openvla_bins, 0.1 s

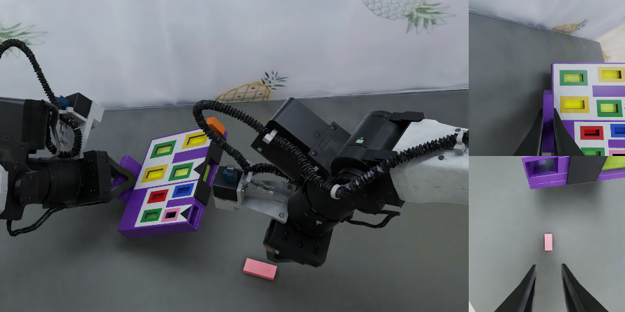R 56 108 798, -33 46 82, 29 -78 56, 36. L -155 33 897, 62 2 79, 78 -15 -61, 12. Camera 808, 0 -58 -81

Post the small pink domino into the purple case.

131 133 133 130 120 134 99 128 128 128 128 128 128 0
